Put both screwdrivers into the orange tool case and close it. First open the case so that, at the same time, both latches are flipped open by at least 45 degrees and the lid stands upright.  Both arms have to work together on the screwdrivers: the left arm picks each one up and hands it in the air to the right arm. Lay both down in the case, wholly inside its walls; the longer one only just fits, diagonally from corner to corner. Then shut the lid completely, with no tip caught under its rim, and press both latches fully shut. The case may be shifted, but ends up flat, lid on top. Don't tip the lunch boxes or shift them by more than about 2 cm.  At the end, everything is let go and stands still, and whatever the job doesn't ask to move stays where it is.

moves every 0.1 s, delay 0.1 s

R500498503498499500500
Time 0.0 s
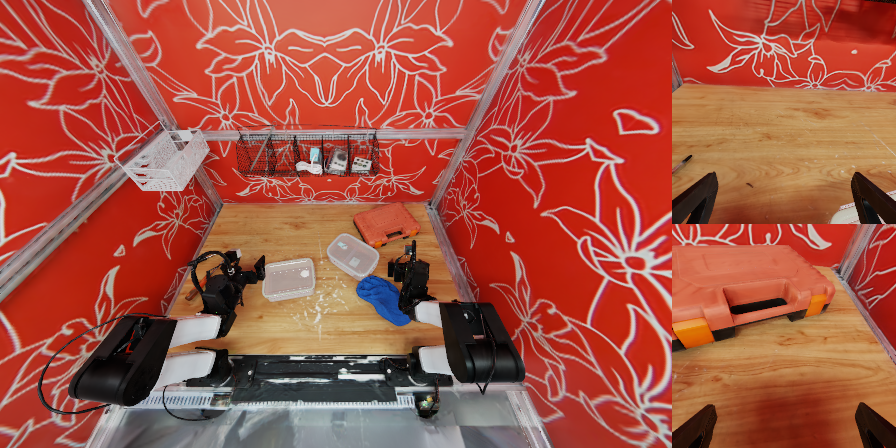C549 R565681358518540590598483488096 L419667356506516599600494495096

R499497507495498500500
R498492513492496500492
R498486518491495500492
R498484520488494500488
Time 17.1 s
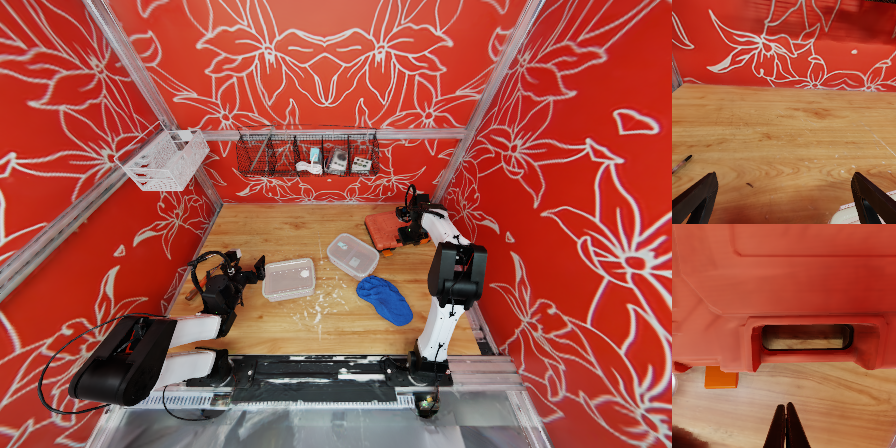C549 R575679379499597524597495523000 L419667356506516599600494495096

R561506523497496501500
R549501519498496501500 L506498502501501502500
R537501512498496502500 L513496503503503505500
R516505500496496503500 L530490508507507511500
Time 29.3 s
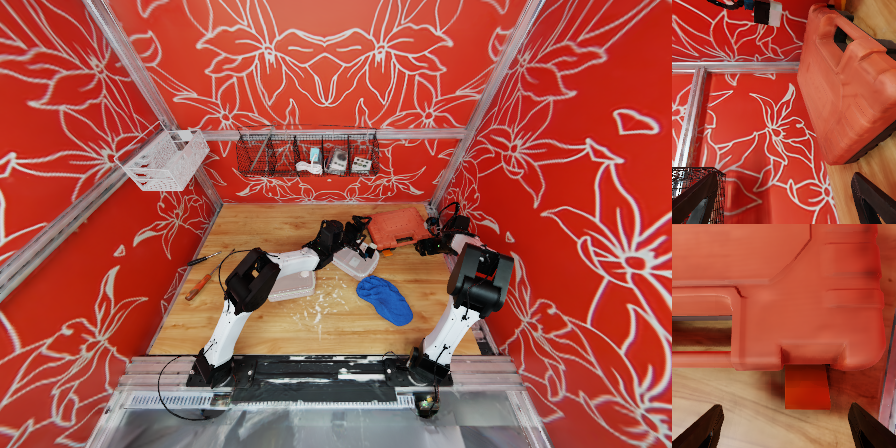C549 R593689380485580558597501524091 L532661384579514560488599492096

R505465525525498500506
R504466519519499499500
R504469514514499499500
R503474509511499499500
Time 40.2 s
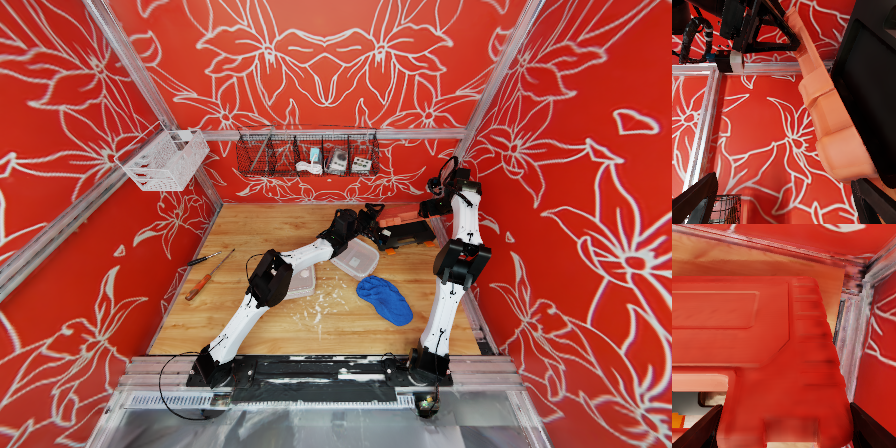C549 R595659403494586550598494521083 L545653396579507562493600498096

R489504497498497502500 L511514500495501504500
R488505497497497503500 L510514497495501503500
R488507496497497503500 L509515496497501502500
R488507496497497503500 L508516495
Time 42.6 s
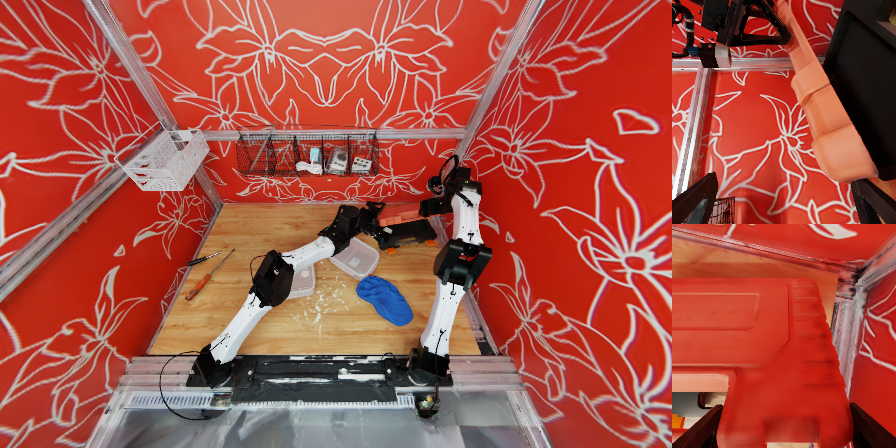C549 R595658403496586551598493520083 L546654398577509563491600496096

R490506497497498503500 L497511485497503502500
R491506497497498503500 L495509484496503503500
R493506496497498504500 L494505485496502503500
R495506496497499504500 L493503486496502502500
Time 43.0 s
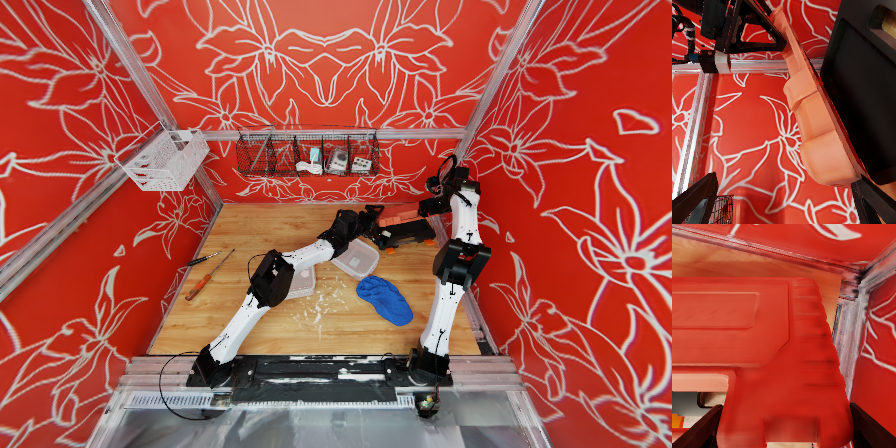C549 R593658403495586550597493522084 L544656395578509562491600496096

R497505497498500503500 L492502486496502502500
R499504499499500503500 L491502486497502502500
R501504500 L489503487497502502500
R503503501 L491508490497501502500
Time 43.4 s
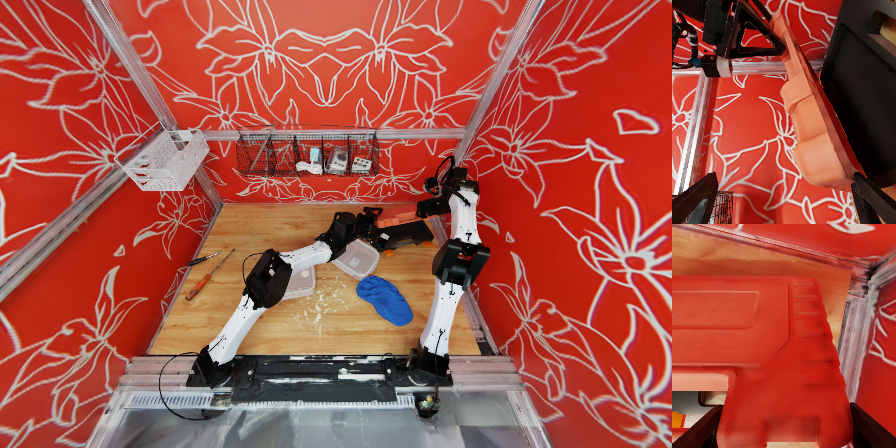C549 R590659401491588548597496524084 L542657392579510561491599496096

R505503502 L493512492497501502500
R509502504 L494507496
R519502506502506497500 L492503500
R521502505502507497500 L491503503
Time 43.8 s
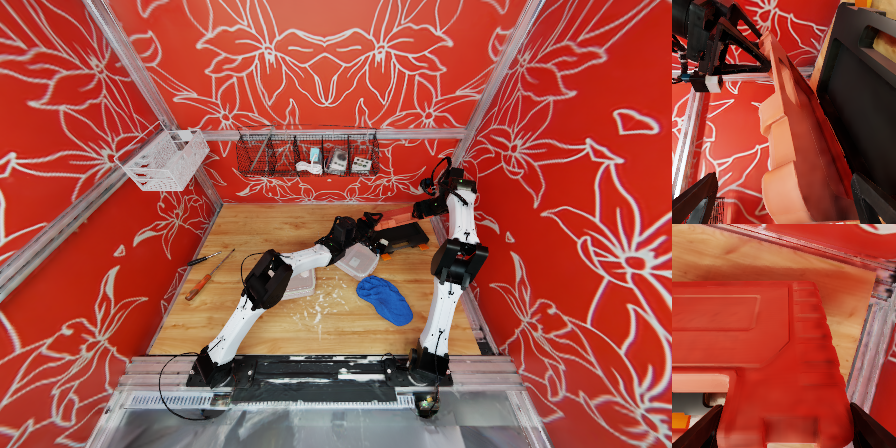C549 R586659401486588546596500529084 L543660389580511559490599495096

R520502505502507497500 L490507503
R517502506502506497500 L490509503
R517502505502506497500 L490512503497498501500
R515502504501505496500 L490514504497498502500
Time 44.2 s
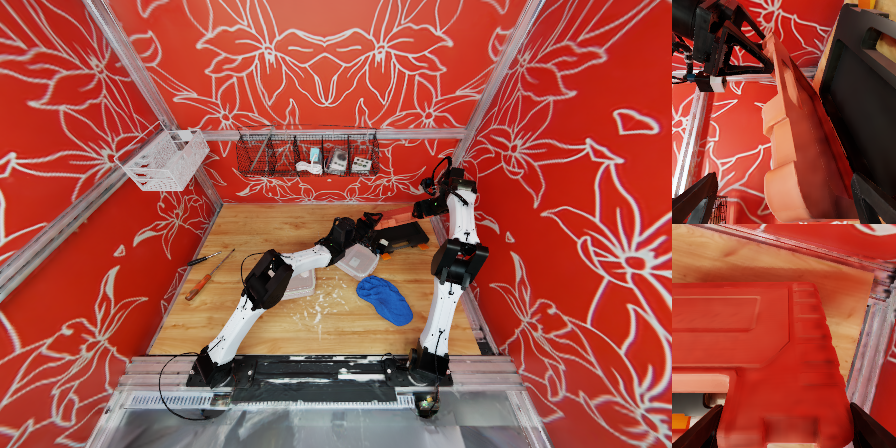C549 R587659401487587548596500528084 L543660389580510559491600496096

R513503502500504496500 L490516504497498502500
R510503501499503496500 L490515504497498502500
R508503500499502496500 L491516504497498502500
R507503500499501496500 L491515504497498503500
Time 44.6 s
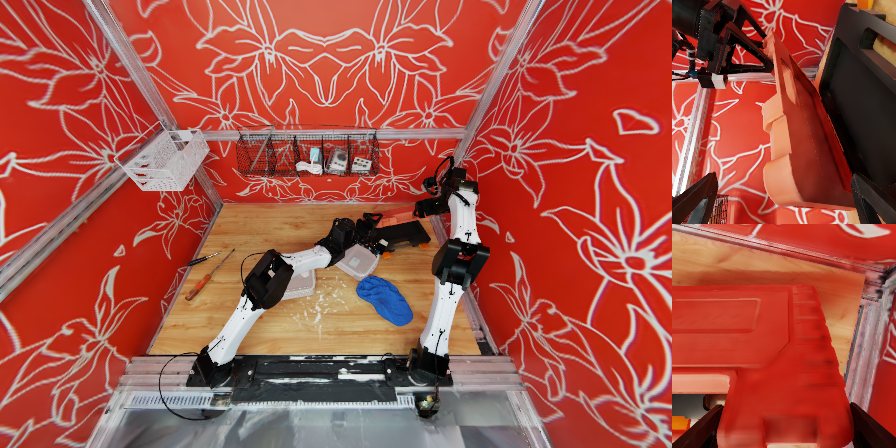C549 R589658402487586549597500525084 L543660389580509559492600497096

R507503500499501496500 L491515504496498503500
R506503500499501497500 L491516504496498503500
R506502500499501497500 L491516504496498503500
R506502500499501497500 L492514504497498503500
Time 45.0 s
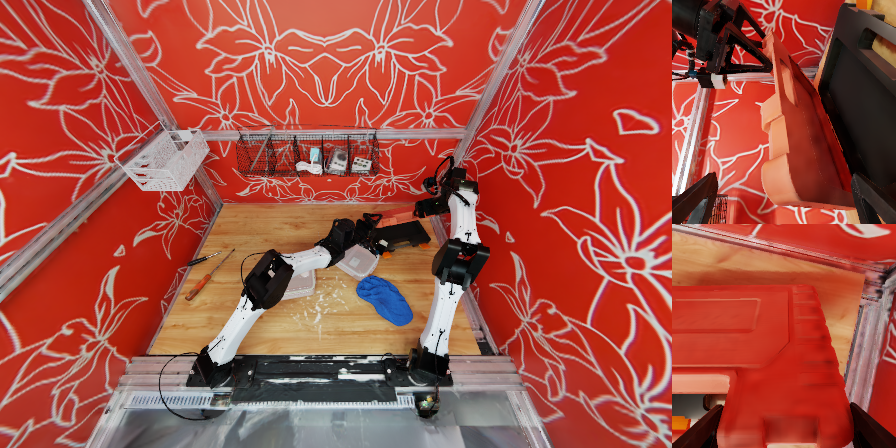C549 R589658402487586549597500525084 L543662389580510559491599496096

R505502500499501497500 L494509503498499502500
R505502500499500497500 L496504503
R504502500 L496503503
R504502500 L497502503
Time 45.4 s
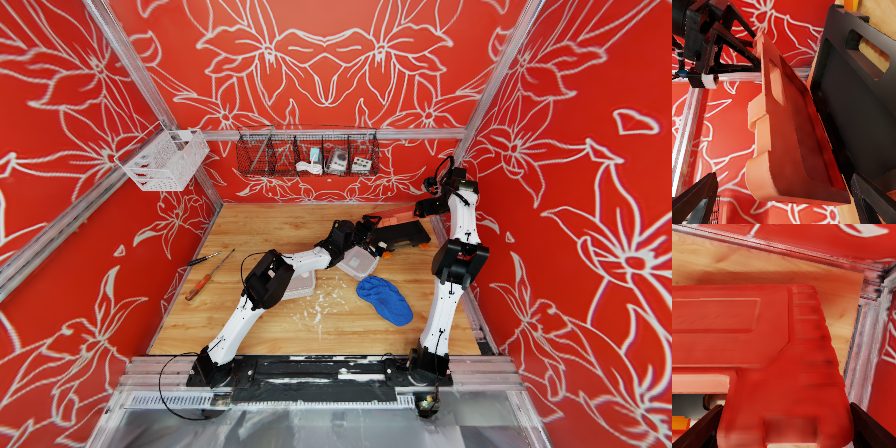C549 R589659402488587549597500525084 L542664389580512559490599494096

R504502499 L498501502
R503501500
R502501500
R502501500
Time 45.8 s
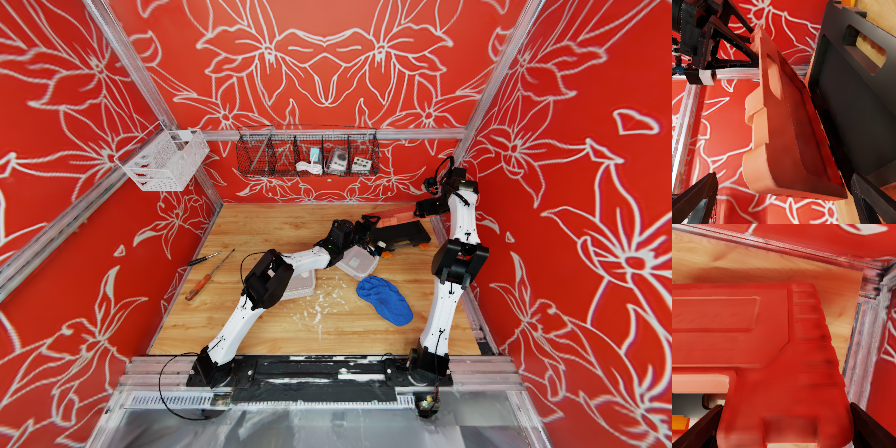C549 R589659402489587548597499524084 L541665389579513560489599494096

R502501500
R502501500
R502501500
R502501500
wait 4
L502499502
L504498504
L507498507
L510497510
L511498511
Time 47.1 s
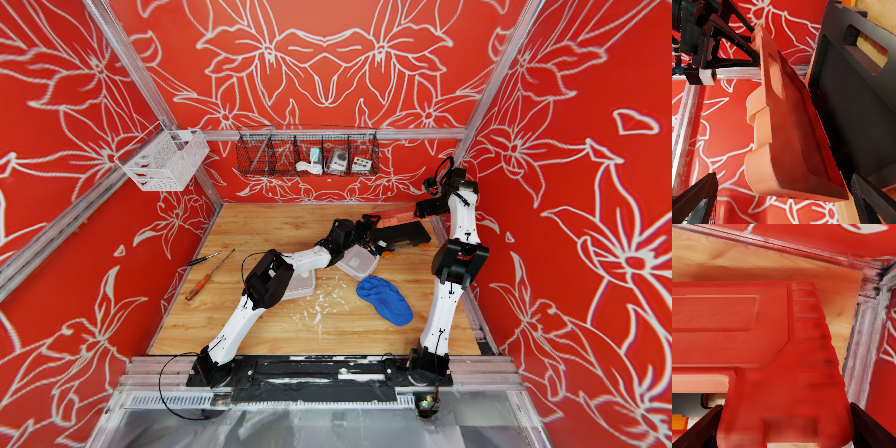C549 R590659402489587548597499525084 L543664391579512560490599494096

L511499511499499500500
L508496508
L505491504
L502487502
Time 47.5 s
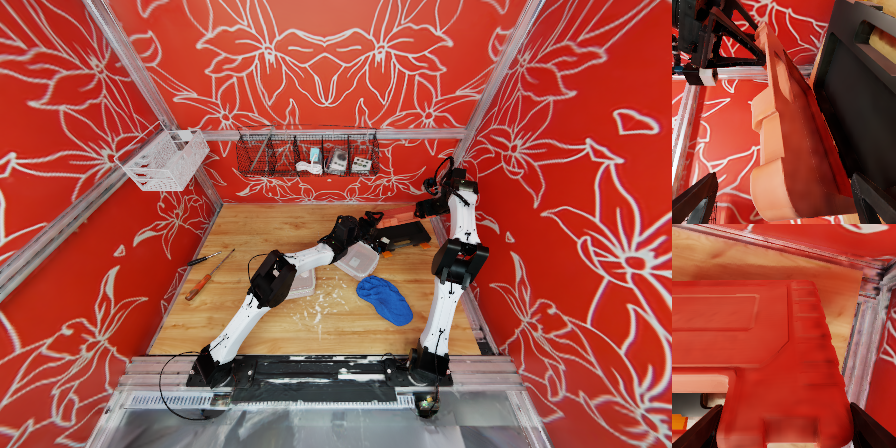C549 R590659402489587548597498525084 L545663393579512560489599493096

L502484501
L502479501
L502475501
L502475501
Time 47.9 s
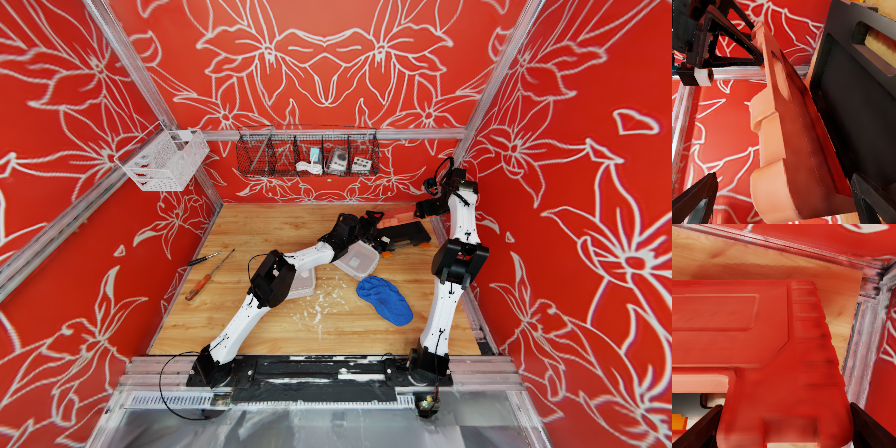C549 R590659402489587548597498525084 L545663393579515559487599491096

L502477501502500498500
L502478500503500498500
L501479500503499497500
L501479501503499497500
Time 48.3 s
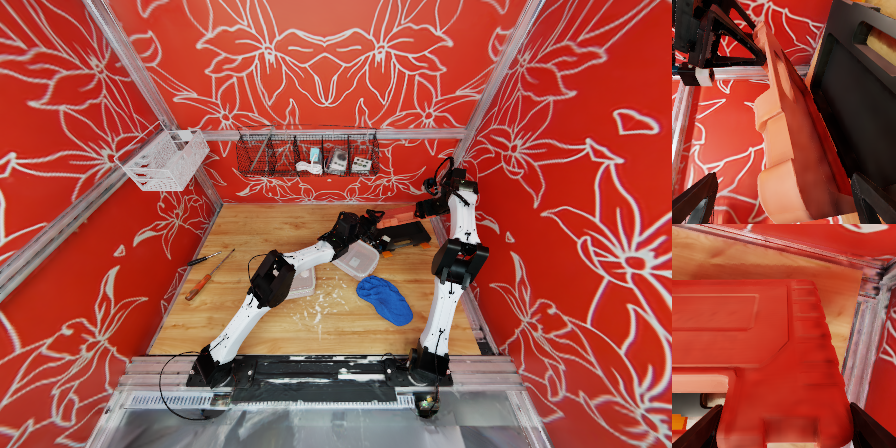C549 R590660402489587548597498525084 L546662393579516559487599491096

L501479500503499497500
L501480500503500497500
L500483500502500498500
L500485500
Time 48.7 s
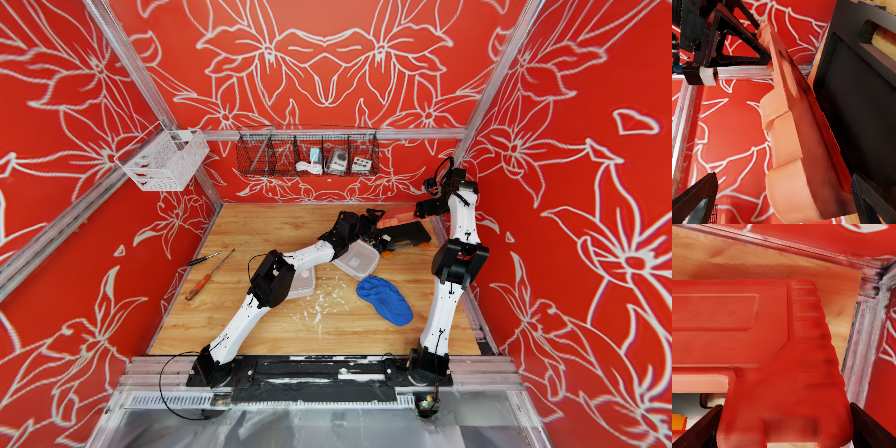C549 R590660402489587548597498525084 L546661394579515560488599492096

L500487499
L500489499
L499492499
L499494500
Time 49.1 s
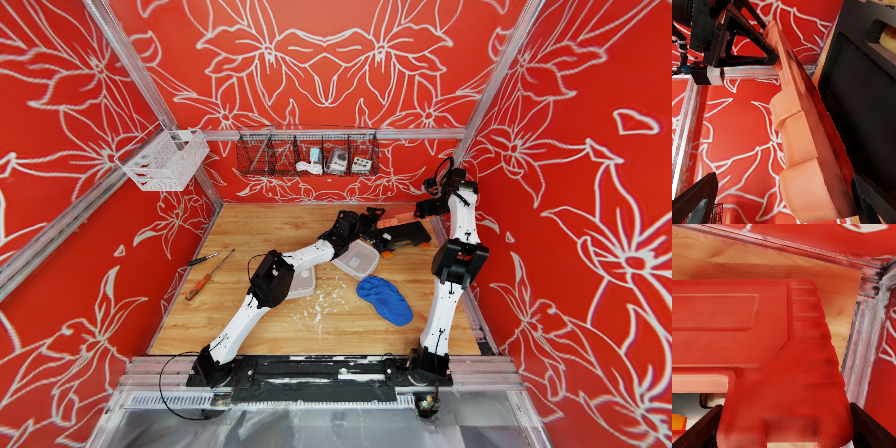C549 R590660402489587548597498525084 L546659394579514560489599492096

L500495500
L500495500
L500495500
L500495500
L500495500
L500496500
L500496500
L500496500
L501496500
L500496500
L500496500
L500496500
R500499500501500500514 L500496500
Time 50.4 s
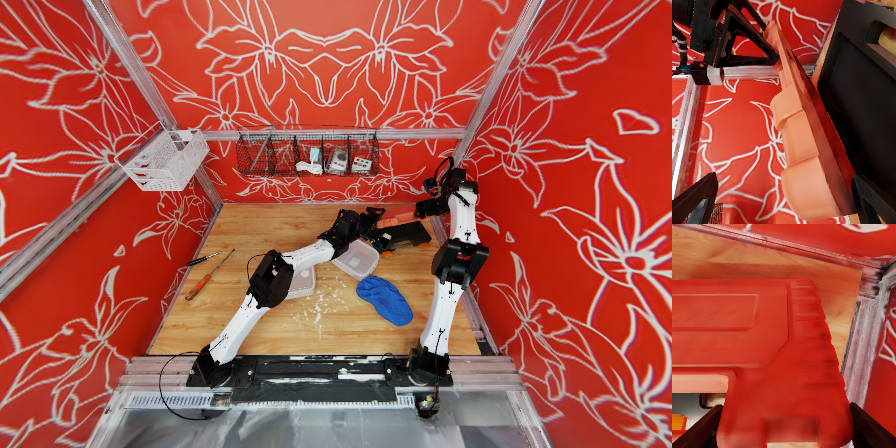C549 R590660402490587548597498525084 L546659394579514560488599492096

R500499500501500500513 L500496500
R495499499500499504509 L500497501
R487497496500498508500
R485497496500497509500
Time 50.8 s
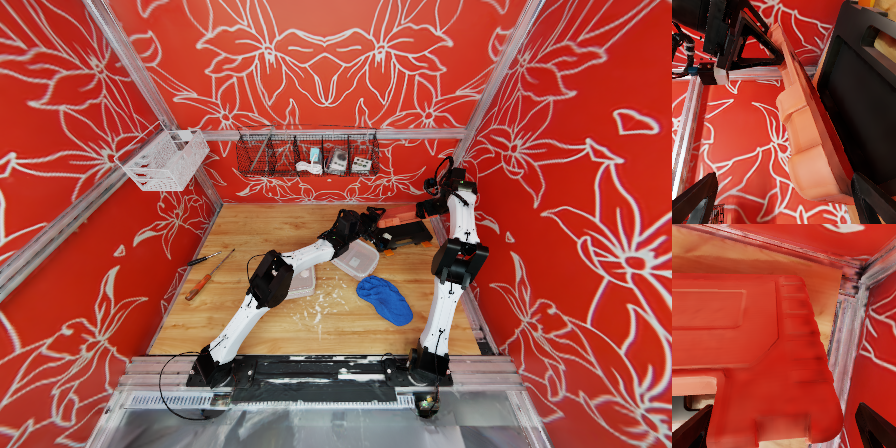C549 R594660403498587549597489522096 L546658393579514559489599492096

R485498496500497509500
R484492492502497510500
R485487488505497510500
R484479485511496510500
R484474485515495509500
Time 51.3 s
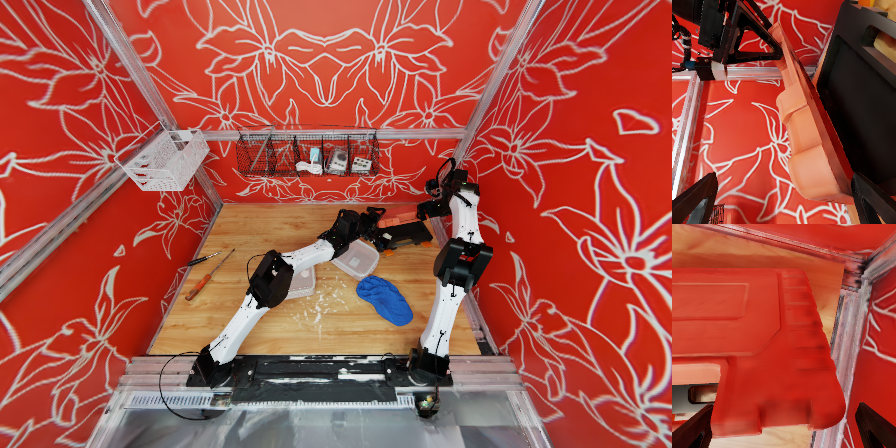C549 R594659399496587550597492521096 L546658393579514559489599492096

R486482488519495509500
R488490494522494509500
R490501495524494509500
R492504498526493509500
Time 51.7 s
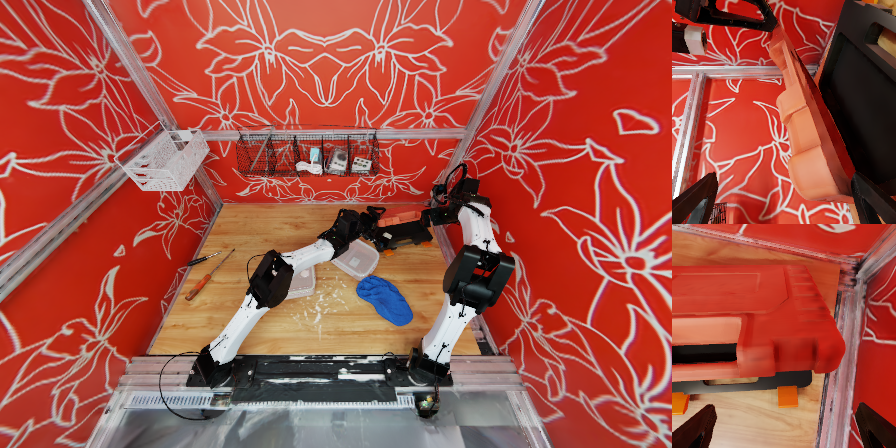C549 R594659388492578562598494519096 L546657394579513560489599493096

R491505502528493509493
R491502507529493508493 L500502500
R489502512529492507484 L500502500
R488502515529492507487 L500503499
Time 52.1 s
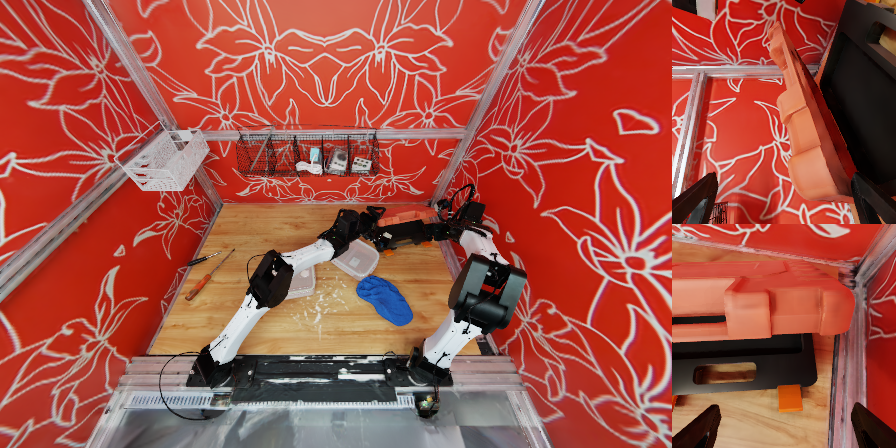C549 R595666384490567574598495518084 L546657394579513560489599493096

R486502518529492507484 L500503499
R485500519528493507487 L500503499
R482494529528492507484 L500503499
R479493537527492507485 L500504500
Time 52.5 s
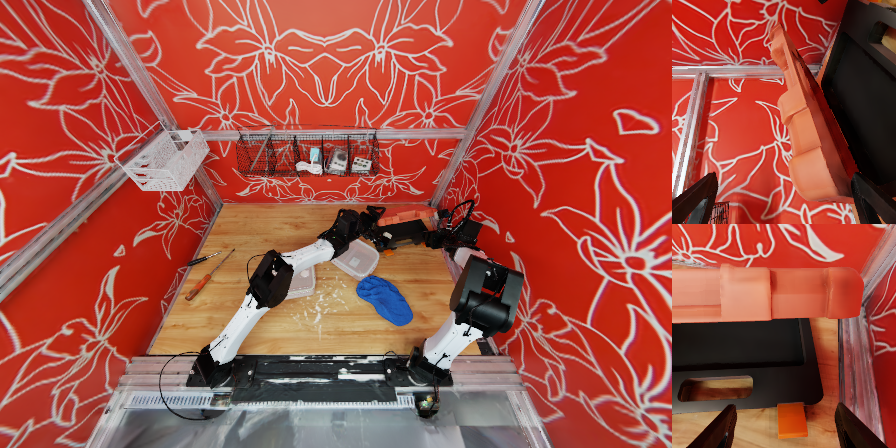C549 R595670387488548587598494517062 L546657394579512560490599493096

R476490542525492508484 L500504499
R472486541523492509488 L500504499
R470473541520491508491 L500504499
R472462540517492507495 L500504499
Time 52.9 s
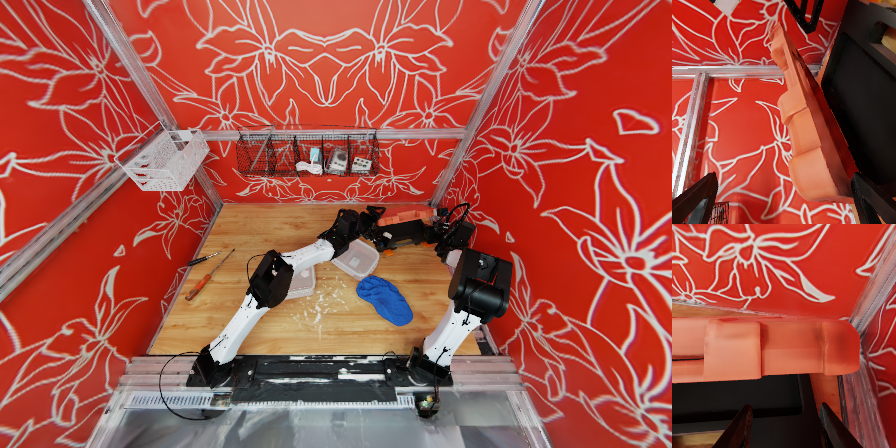C549 R593668398486530595599495516043 L546657394579512560490599493096

R475457543513492505500 L497503498
R476461543508493504500 L494501495
R475470547505494504500 L489503491
R475481547501494504500 L485503488498500502500
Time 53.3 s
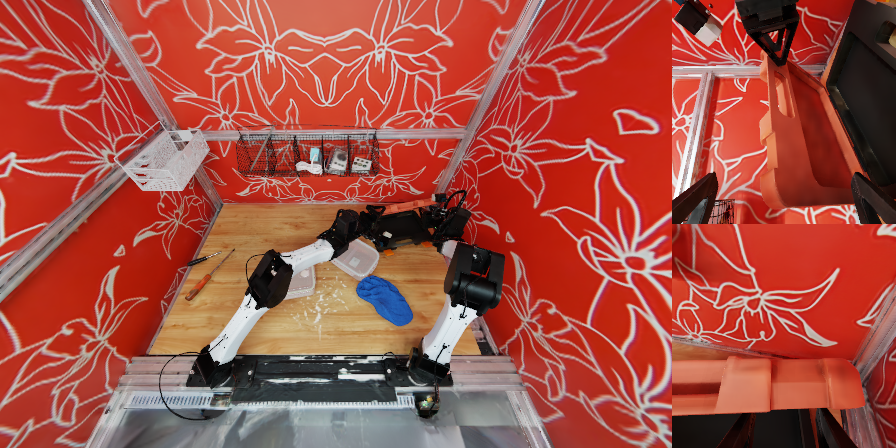C549 R589652411484516597598492518041 L545654393579510560491599495096

R475495547498495505500 L482502487498500502500
R475505548495495505500 L480501487497500502500
R476513544495495505500 L478501487496499502500
R476518541496495505500 L476502486495498502500
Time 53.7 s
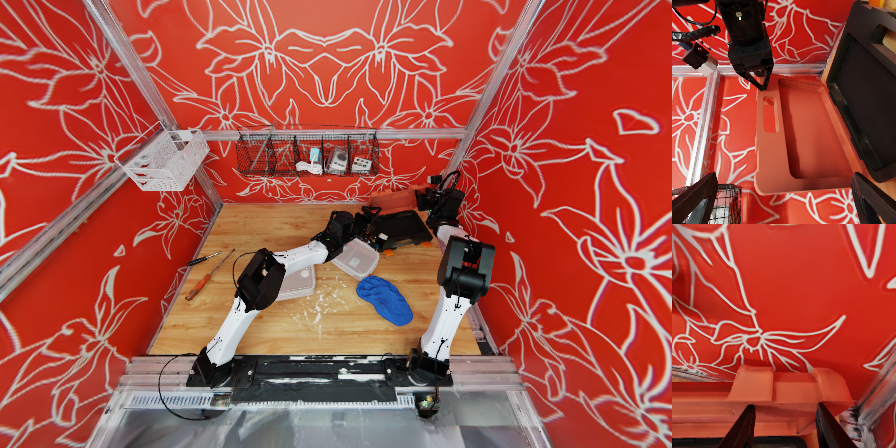C549 R586644426483513598598492518041 L539651388579510561491600495096

R477523535497495506500 L464501483490494502500
R478525532499495506500 L452500481486489501500
R479525527499495505500 L440497481481485500500
R480521524500495505500 L433495483479481499500
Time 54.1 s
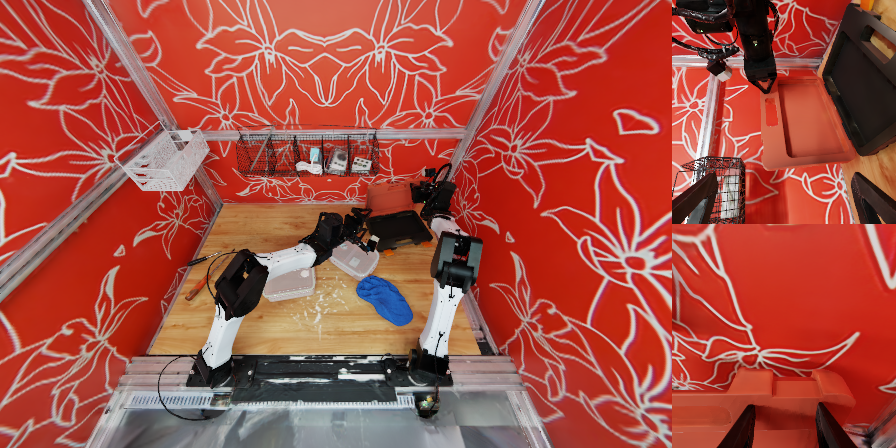C549 R583646435483511598598493518041 L526646381575513565493599488096

R475515511498495505500 L427501483475479499500
R470510500495494506500 L424513482472478500500
R455505481489492510500 L420528480468476501495
R441499465483491513500 L416538477466475502495
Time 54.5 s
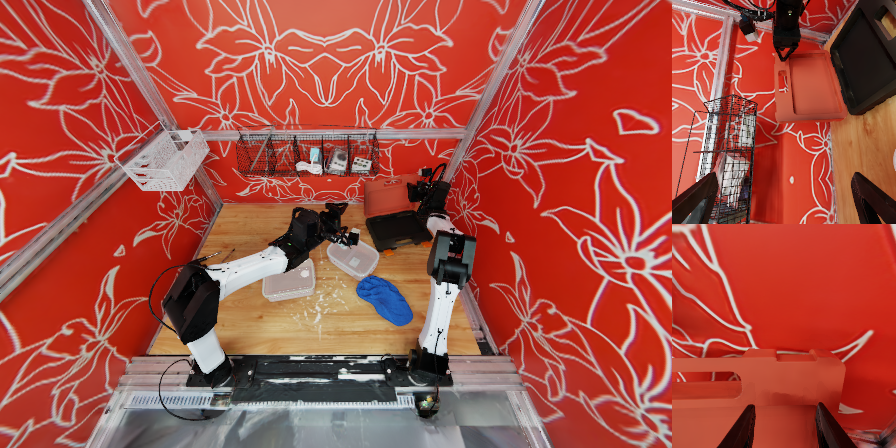C549 R580650437482514597598498518041 L503634375562519576505596472094

R428483452479490515500 L412548475464474503491
R422470447479490516500 L410553472463474502494
R420474443476490518500 L409556471462473502491
R422490440472491519500 L410557468461473502494
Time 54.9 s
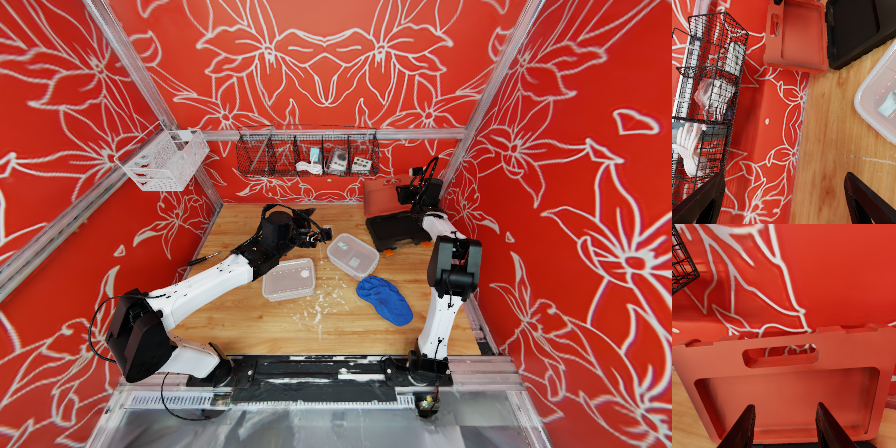C549 R560638421474528592596513523041 L475636369544536582519586452083

R425508439467491520500 L410557465461474502492
R425517437464491521500 L410557462461474502494
R425519435462491521500 L410557458460475501491
R424517431462491522500 L413557455459476500494
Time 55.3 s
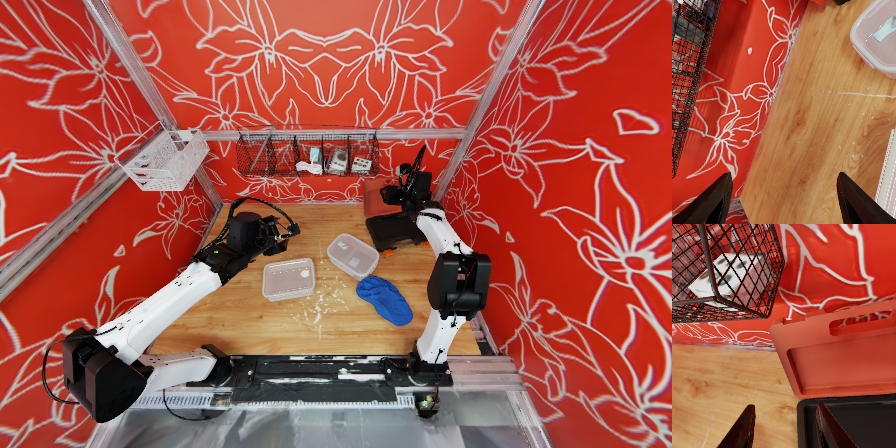C549 R538635402461548579590537522041 L441642362519558579541569440071

R423514429462492522506 L415555452459477498492
R422510428462491523506 L419551450459478497494
R422509428462491524508 L423545450461479496491
R422508428462491525505 L426540451463480494494
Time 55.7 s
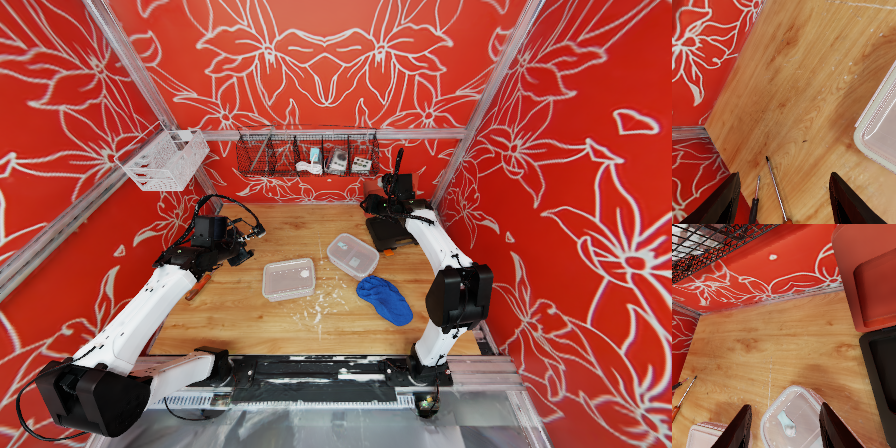C549 R519637386450562560583555512048 L414650353502576565559552438061

R423505428462491525506 L433543452465483493495
R423503428462491525500 L439548454465486493500
R436503437467492522500 L448552456467489492500
R448504447471493518500 L453550459470490491500
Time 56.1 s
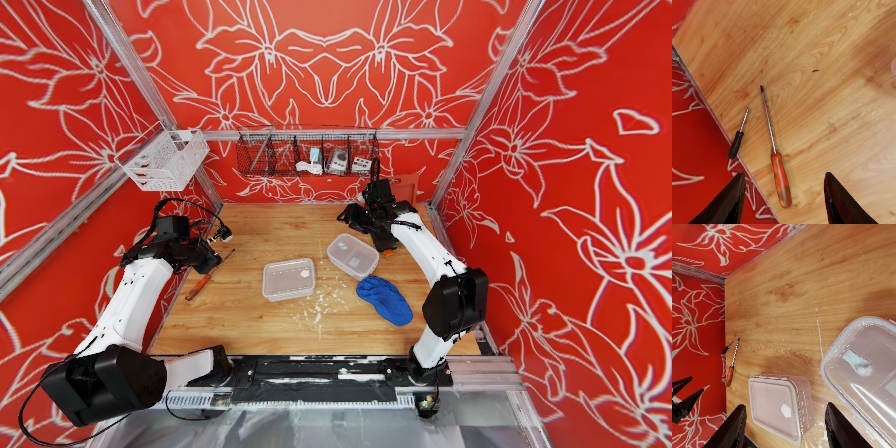C549 R499638368434566537570572497053 L388659343491589545576535445057

R468502464479495513500 L456550462473490491500
R479499476486496510500 L457549464474490491500
R486499483491495507500 L457548466475490491500
R487499484493495506500 L456547467476490491500
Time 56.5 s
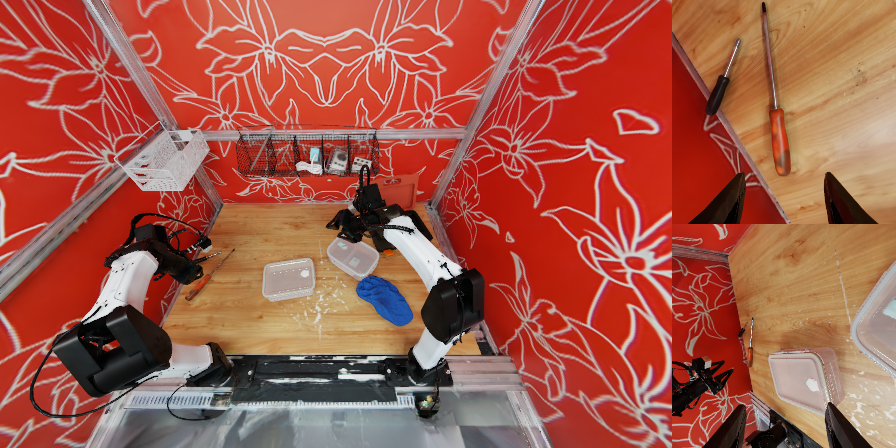C549 R494639363430565529565575487053 L369671335490596527586522453057

R488499485494494506500 L467540470479492492500
R488499485495494505500 L478534473482495492500
R489499487496495504500 L494523479486498493500
R492499490497496503500 L504516483488500493500
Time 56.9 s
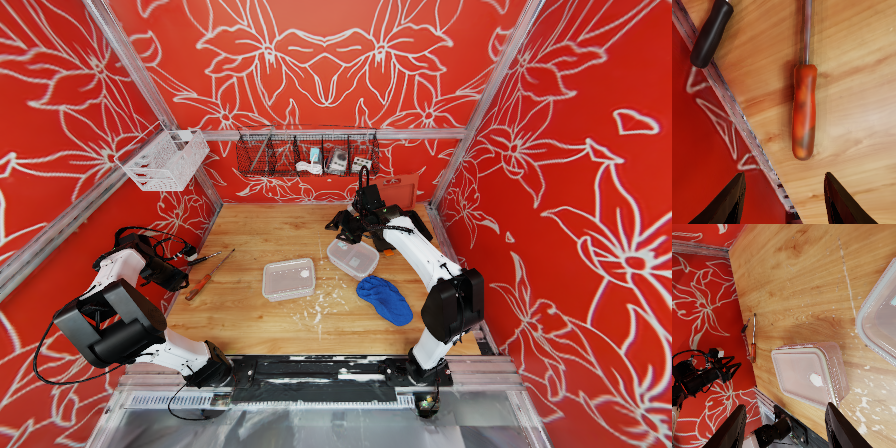C549 R492639361427564525563577486053 L356679330490598516590516460057

R496499494498497502500 L510514485489501493500
R499500498 L511514485489501493500
L512515485489501492500
L512515485490501492500
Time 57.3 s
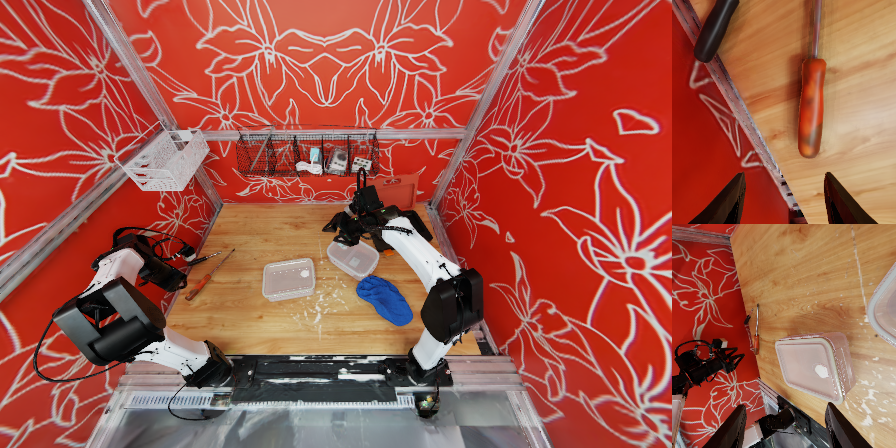C549 R490638359425563522561578486053 L356679330489598515590517460057

R501501502 L512513486491501492500
R501500502 L511508487492501494500
R501500502 L509504490495501496500
L506502493497501497500
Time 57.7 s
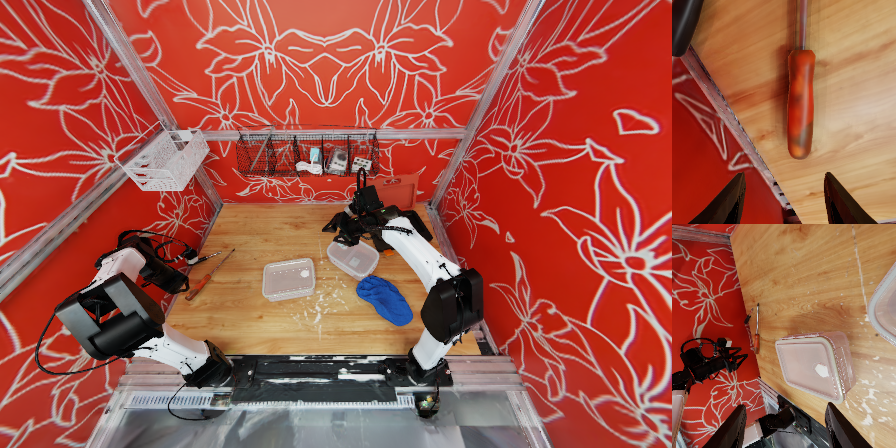C549 R490638359425563522561578486053 L358682328494599509590509458057

L503501496
L502500499
hold
hold
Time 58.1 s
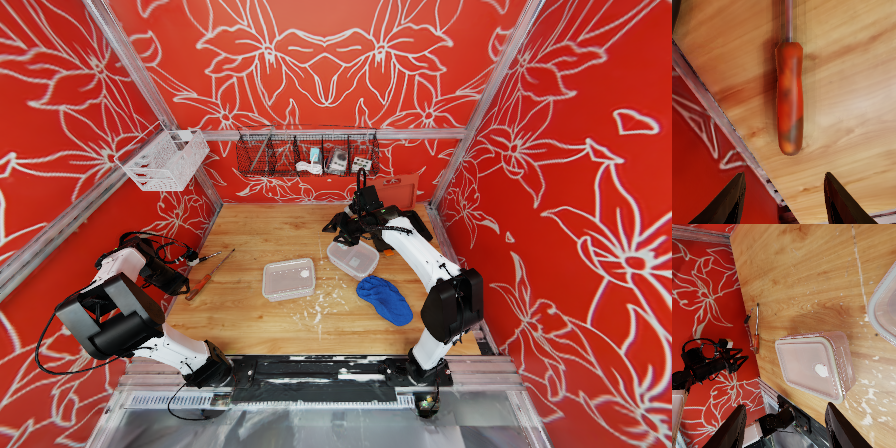C549 R491638359425563522562578486053 L359682326495600507590507458057

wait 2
L500506502
L501512502500499500500
L502524503500498500500
L505535502
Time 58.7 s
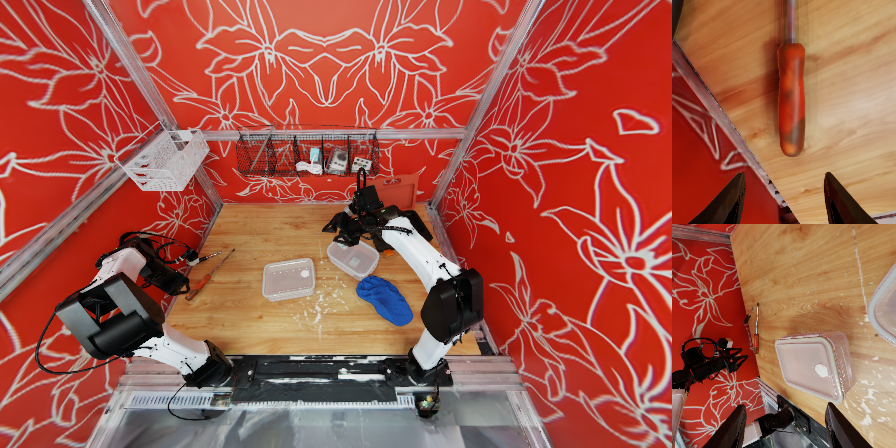C549 R490638359425563522562578487053 L358684327495600508590508458057

L504535501500497500495
L502530504501498501495
L499522506502498502491
L498520505502498502494
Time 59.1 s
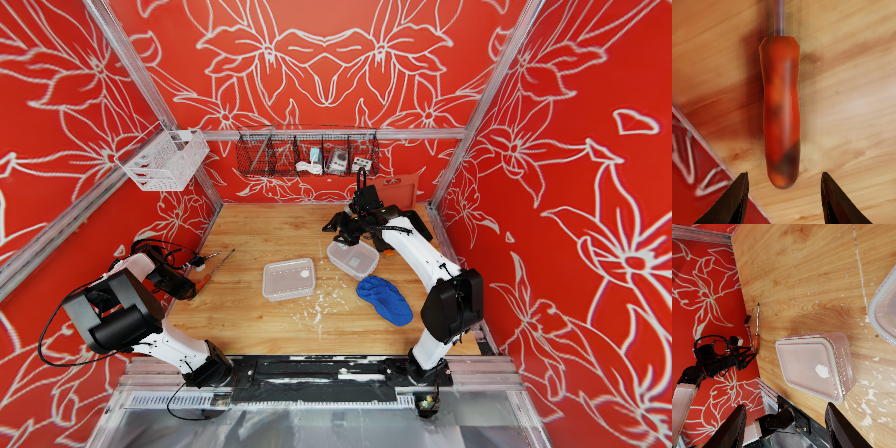C549 R491638359425563522562578487053 L360693327496600506591506459049

L499519503501498501493
L501518502
L501513501501499501484
L502509500501499501484
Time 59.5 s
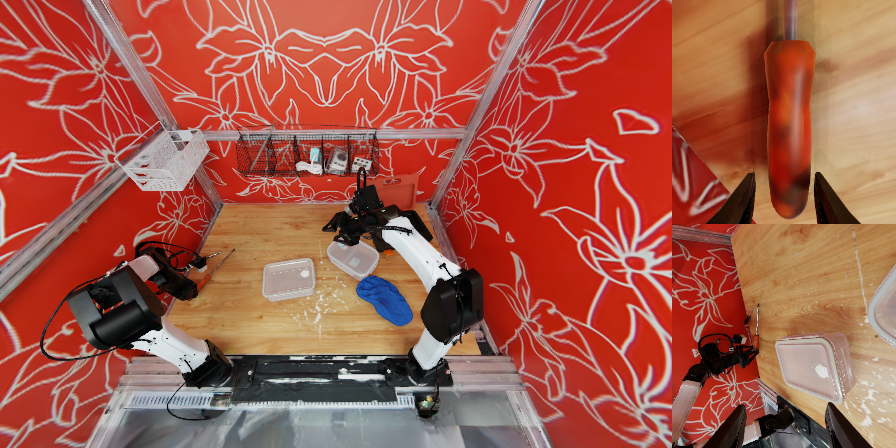C549 R491638359425563522562578487053 L359698327495600507591507459036

L502506500500499501484
L502504500500499501484
L502504500500499500492
L502504499500499500492
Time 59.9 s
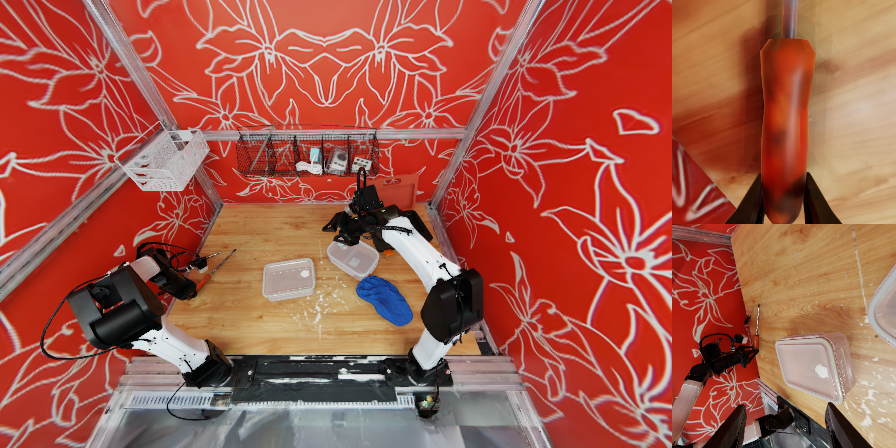C549 R491638359425563522562578487053 L359698327495600507591507459027

L504498499500499499492
L505491500
L509473500501499496490
L512455501502499495490
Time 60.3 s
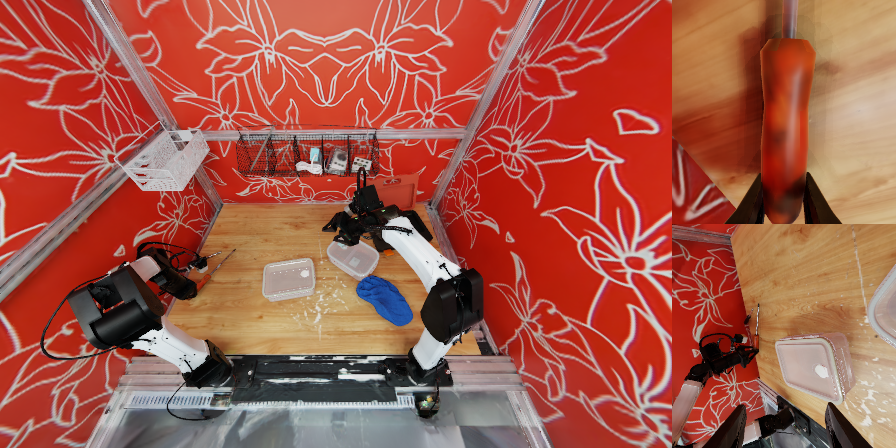C549 R491638360426563522562578487053 L360698327496600506591506460027

L515434502504499493490
L517420505506499493490
L528423503505499490490
L539433499502498487490
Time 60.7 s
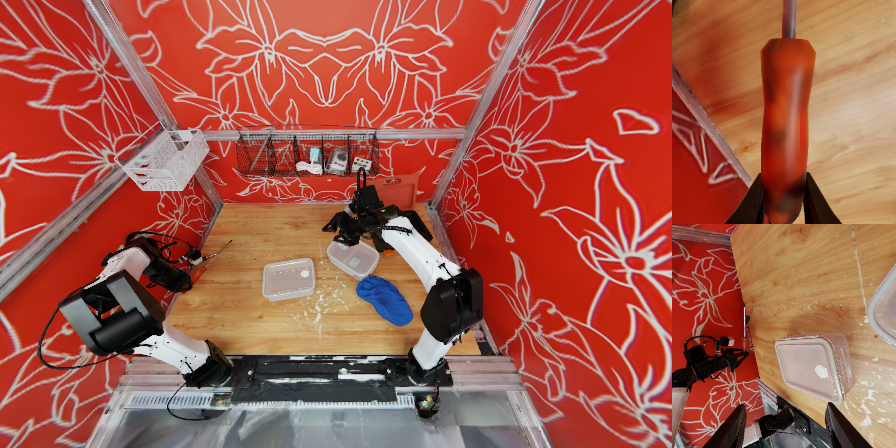C549 R491638360426563522562578487053 L363676331501599511592504461027

L556448497499498483490
L567455497498497481490
L579464500498495479490
L586469503499494478490
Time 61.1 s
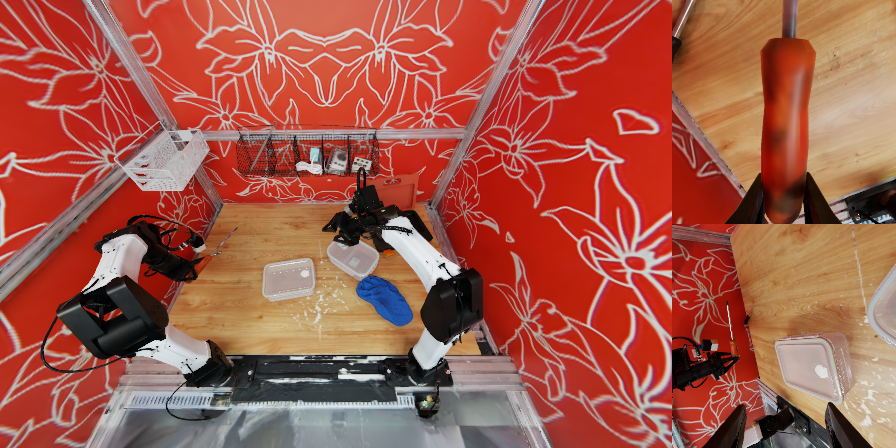C549 R491638360426563522562578487053 L379667332514599508591490461027

L589473505499492478490
L589476506498491478490
L589479506497491478490
L588481506495491477490
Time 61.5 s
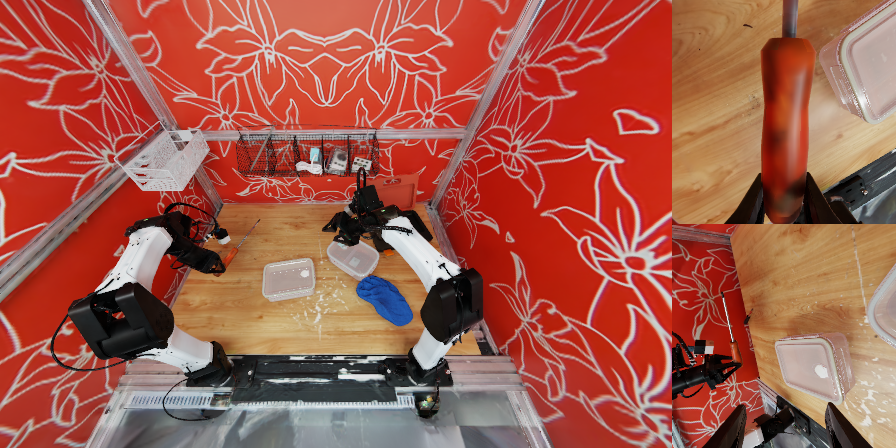C549 R491638360426563522562578487053 L407663336532595506589473462027

L587480507494491478490
L586479510494491478490
L586479513494491478490
L586479516493492478490
